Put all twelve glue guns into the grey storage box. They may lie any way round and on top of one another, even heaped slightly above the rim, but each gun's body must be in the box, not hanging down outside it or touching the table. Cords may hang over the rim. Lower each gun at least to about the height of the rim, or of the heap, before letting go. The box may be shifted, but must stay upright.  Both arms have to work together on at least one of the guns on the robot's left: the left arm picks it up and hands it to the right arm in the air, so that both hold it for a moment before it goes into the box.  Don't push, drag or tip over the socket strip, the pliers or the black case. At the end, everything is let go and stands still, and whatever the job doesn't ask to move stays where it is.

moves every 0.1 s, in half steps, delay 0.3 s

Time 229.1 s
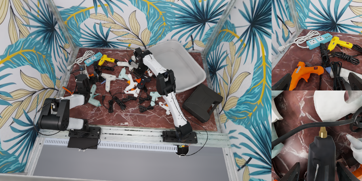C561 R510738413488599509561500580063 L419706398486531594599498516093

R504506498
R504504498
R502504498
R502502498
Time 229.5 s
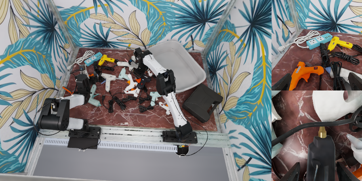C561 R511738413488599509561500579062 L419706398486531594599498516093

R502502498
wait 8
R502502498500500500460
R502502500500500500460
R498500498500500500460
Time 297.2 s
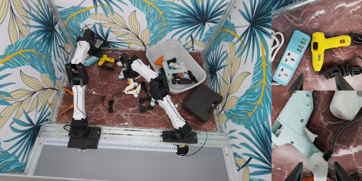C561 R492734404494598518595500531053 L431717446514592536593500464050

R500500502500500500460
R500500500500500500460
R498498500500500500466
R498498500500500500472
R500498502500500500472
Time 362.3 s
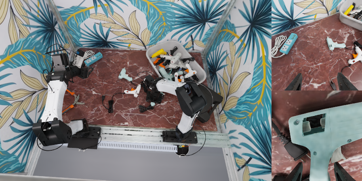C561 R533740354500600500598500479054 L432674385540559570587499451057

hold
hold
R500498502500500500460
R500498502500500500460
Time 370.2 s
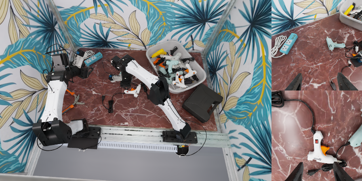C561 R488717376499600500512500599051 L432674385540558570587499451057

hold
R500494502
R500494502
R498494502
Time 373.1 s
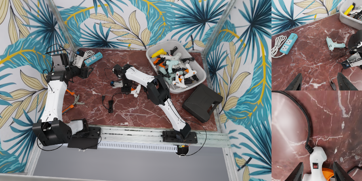C561 R488737376499600501512500599051 L432674385540558570587499451057

R507524491496500494500
R507524491496500494500
R508522493496500496500
R506520494
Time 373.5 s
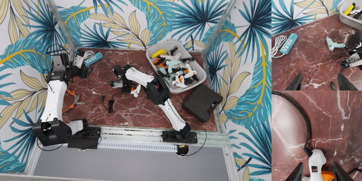C561 R487738377499600501512499599051 L432674385540558570587499451057

R504516496
R500510498
hold
hold
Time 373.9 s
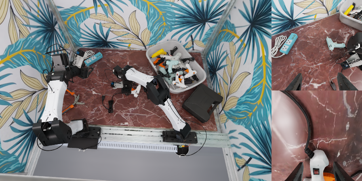C561 R488740376500600500512500599051 L432674385540558570587499451057

hold
hold
R500498500500500500460
R500498500500500500460
R500498500500500500467
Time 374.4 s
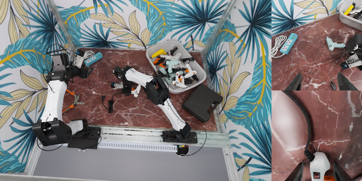C561 R488741376501600499512500599051 L432674385540558570587499451057

R500498500500500500472
R500498500500500500472
R500498500500500500472
R507462491498500498490
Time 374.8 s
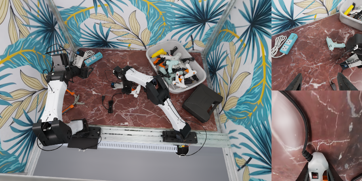C561 R488741376500600500512500599028 L432674385540558570587499451057

R515426485496500496490
R510382493502500502490
R498344506511502511490
R499316514521504521490
R503294518528508528490
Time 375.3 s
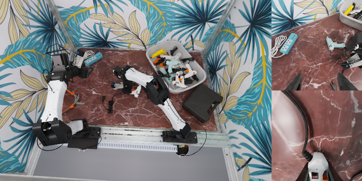C561 R489738375503600498512502599028 L432674385540558570587499451057

R519286515532512534490
R533286514537516538490
R541294511537520540490
R545304509537520540490
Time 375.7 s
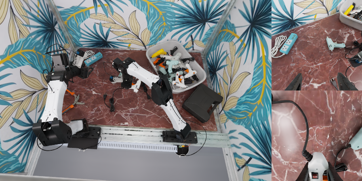C561 R488717377495600505513495599028 L432674385540558570587499451057

R539314513539518540490
R539318517541518541490
R554322524543520539490
R568320532547522539490
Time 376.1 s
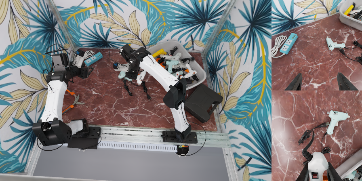C561 R495688379479595523522482596028 L432674385540558570587499451057

R597336540546524531490
R617352544546526525490
R635388547541526513490
R643420547534524506490
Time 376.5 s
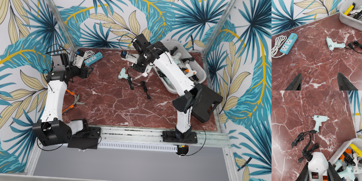C561 R503670381470588537532473591028 L432674385540558570587499451057

R645448546528524498490
R646458550526522494490
R644458549528522492490
R643454547527520490490
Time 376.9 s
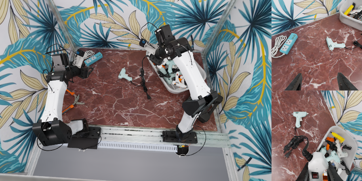C561 R529656389475580555550462578028 L432674385540558570587499451057

R643450545527520490490
R643448545527520488490
R639458547523520488490
R636470551517520489490
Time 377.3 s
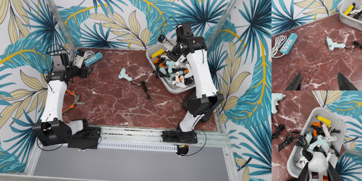C561 R556658396491580559559457568028 L432674385540558570587499451057

R614510553505518492490
R595550546492516497490
R554588530478510501490
R523610518470504506490
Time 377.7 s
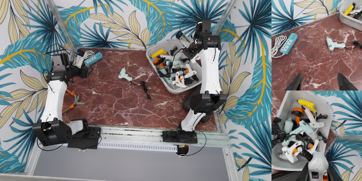C561 R579657401504579561566452558028 L432674385540558570587499451057

R502624506464502508490
R496632498460502509490
R494642494457504511490
R493646492455504511490
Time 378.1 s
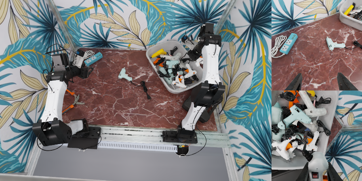C561 R592672406509587549571460558028 L432674385540558570587499451057

R493646490455506511490
R493642490453506511490
R493624492460506509490
R494606500466506508490
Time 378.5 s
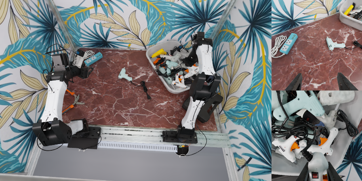C561 R592699405505597523572481566028 L432674385540558570587499451057

R492556503482506505490
R490520503492504503490
R488504503
R488504507
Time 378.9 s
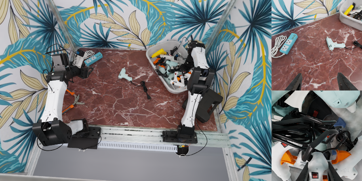C561 R593720404501600500574499567028 L432674385540558570587499451057

R488504507
R488504507
R488504507
R490504507
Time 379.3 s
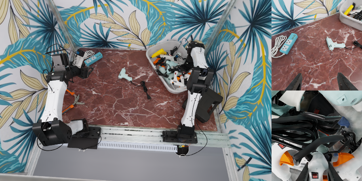C561 R593721404501600498575500566028 L432674385540558570587499451057

R492502505
R494502504
R496502502
hold
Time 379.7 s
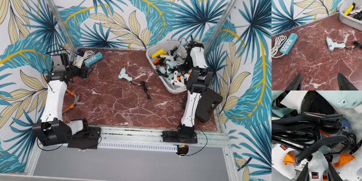C561 R592721404501600498575500566028 L432674385540558570587499451057

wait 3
R498502502502500502527
R498502502502500502527
R498502500502500502523
R505498492
R507496487
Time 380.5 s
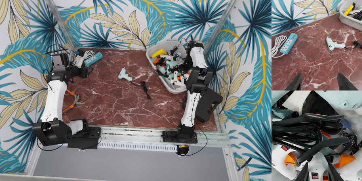C561 R591721405500600499575500566042 L432674385540558570587499451057

R507494491
R505456490504500498500
R503418490512500497500
R484370499526500498500
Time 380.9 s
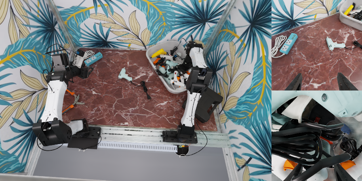C561 R591723406499600499575501566054 L432674385540558570587499451057

R467326514540500497500
R417340518542494499500
R373376513536490504500
R340438499521486509500
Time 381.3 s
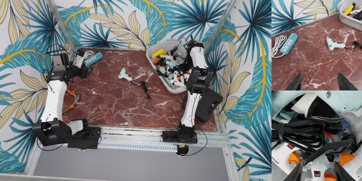C561 R591720404499600500575501566054 L432674385540558570587499451057

R333482495511488511500
R342500499507490512500
R348498502509494513500
R348492510511494513500
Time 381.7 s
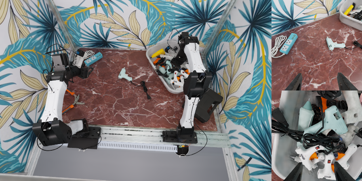C561 R569700406497599517569490572054 L432674385540558570587499451057

R344496512511492515500
R341504519511492515500
R337510525511492517500
R339522527511492517500
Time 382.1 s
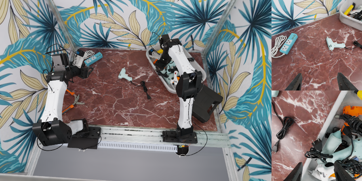C561 R545702404490598517563493577054 L432674385540558570587499451057

R341530527511492517500
R353542520511494515500
R361550515509494515500
R389544515509496513500
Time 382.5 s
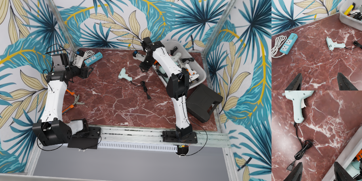C561 R519705404482597517556495583054 L432674385540558570587499451057

R409532520509496511500
R445508524511500509500
R472490526511502507500
R487482521510504505500
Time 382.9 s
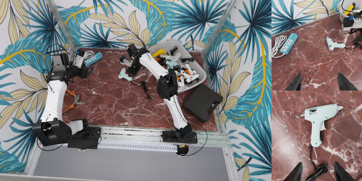C561 R496716403477596516550498586054 L432674385540558570587499451057

R491480521508504505500
R493486518508504505500
R493486518508502505500
R495488514506502504500
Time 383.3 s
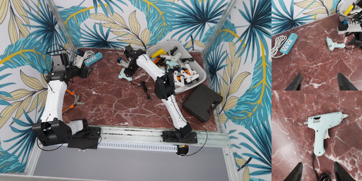C561 R491719403475595516550498587054 L432674385540558570587499451057

R497490510
R501492508
R502498504
R504506500
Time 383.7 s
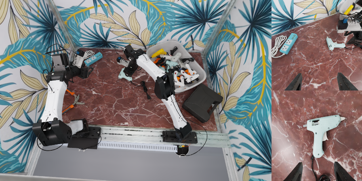C561 R490718405473594519550497586054 L432674385540558570587499451057

R504506500
R504506500
R504506500
R502506500
R502506500
R502506498
R502504500
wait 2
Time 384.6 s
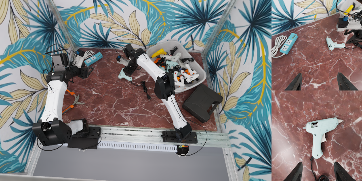C561 R489717406472594520550497586054 L432674385540558570587499451057

hold
hold
hold
hold
R496526504498506498500
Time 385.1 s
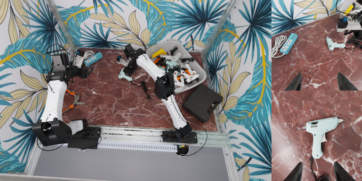C561 R489717406472594520551497586054 L432674385540558570587499451057

R491552511494512496500
R487578513492514495500
R485588515492512495500
R488576507494508496500
R486556507498504498500
R486538505500502500500
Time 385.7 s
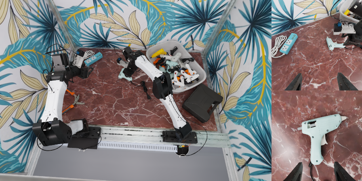C561 R489727407476596517555499584054 L432674385540558570587499451057

R488540503498500500500
R488528501
R488512503
R488500503
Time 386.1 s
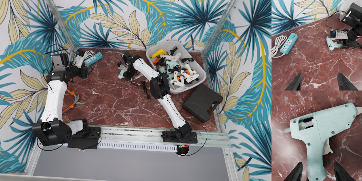C561 R489737407480597514557500582054 L432674385540558570587499451057

R488500501
R490500499
R490500499
R490500499
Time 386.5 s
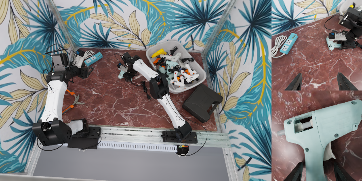C561 R489740407480597513557501582054 L432674385540558570587499451057

R492500499
R492500499
R494500498
hold
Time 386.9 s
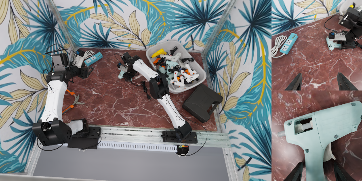C561 R488740408480597513557501582054 L432674385540558570587499451057

hold
hold
hold
R500500498500500500460
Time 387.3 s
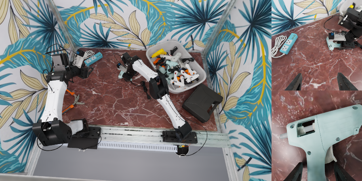C561 R488740408480597513557500582054 L432674385540558570587499451057

R500500498500500500460
R500500498500500500464
R502500498500500500473
R502500498500500500473
R502500498500500500473
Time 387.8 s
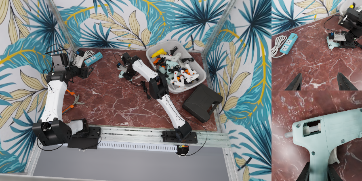C561 R487740408479597513557501582028 L432674385540558570587499451057

R500464500506500504490
R500426502511500507490
R498378504519498513490
R495332512527498520490
R497286520540496527490
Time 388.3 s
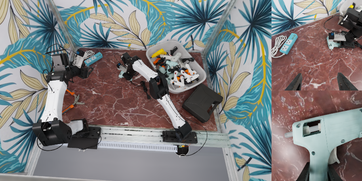C561 R488740407479597514557501582028 L432674385540558570587499451057

R498262530548494533490
R512262531552494533490
R524274532554494532490
R536288530554492528490
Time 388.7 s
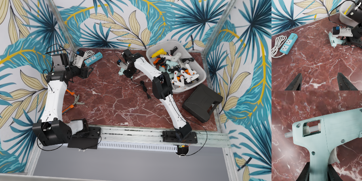C561 R488725406474595520556498582028 L432674385540558570587499451057

R542290531554494526490
R542284535560492526490
R542278531564490524490
R562284532567488520490
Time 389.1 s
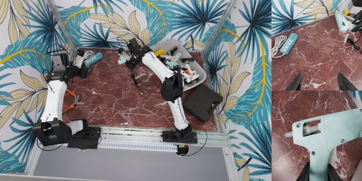C561 R491697409462584538555488583028 L432674385540558570587499451057

R583290537569488513490
R615320546568490503490
R638348551564494496490
R650388552557496488490
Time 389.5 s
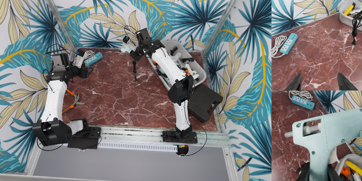C561 R498673413453570554554474580028 L432674385540558570587499451057

R654412550553496480490
R654428548551494477490
R652430548550494473490
R651426546550494471490
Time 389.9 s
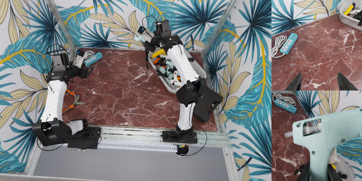C561 R518659421454559566553458574028 L432674385540558570587499451057

R651420544550494469490
R649432546546496467490
R650444550540498465490
R632488551526498468490
